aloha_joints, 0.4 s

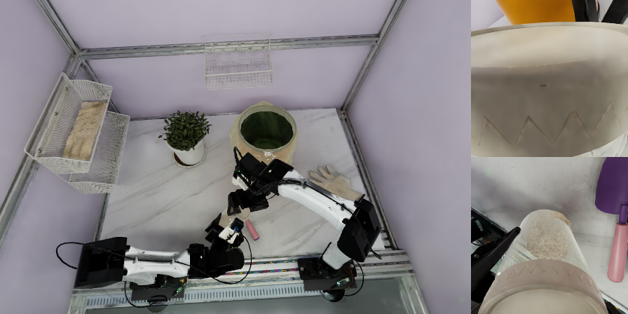R joints 46 93 81 -64 -28 32, 177 -1 170, -21 48 -85, 25 -82 -52, 79. L joints -86 76 29 -4 -57 -21, 157 41 109, 86 -29 -42, -46 -80 -38, 77. Camera -90 11 983, 51 -1 -86, -5 -100 -2
[-1.509, 1.328, 0.507, -0.068, -1.001, -0.364, 0.80, 0.809, 1.627, 1.419, -1.122, -0.496, 0.558, 0.82]

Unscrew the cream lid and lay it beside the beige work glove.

[-1.509, 1.330, 0.507, -0.096, -1.003, -0.389, 0.37, 0.748, 1.624, 1.485, -1.191, -0.509, 0.476, 0.39]
